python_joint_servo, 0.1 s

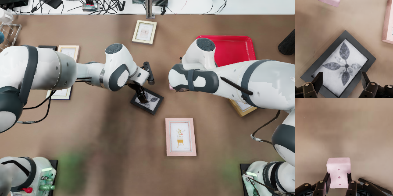R joints 71 25 -30 -125 39 150 100, 441 -137 76, 2 19 -98, -100 -1 -2, 35. L joints -41 30 -9 -114 -27 148 49, 380 28 58, -17 -29 -94, -94 -25 25, 75. Camera 10 -22 973, 36 3 -93, 2 -100 -3
right.servo_j([1.237, 0.432, -0.521, -2.174, 0.685, 2.611, 1.749])
right.gripper.move(0.035)
left.servo_j([-0.711, 0.528, -0.160, -1.998, -0.472, 2.584, 0.854])
left.gripper.move(0.075)

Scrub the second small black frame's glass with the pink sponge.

right.servo_j([1.087, 0.430, -0.515, -2.145, 0.654, 2.506, 1.423])
right.gripper.move(0.000)
left.servo_j([-0.826, 0.541, -0.072, -1.963, -0.447, 2.563, 0.474])
left.gripper.move(0.074)
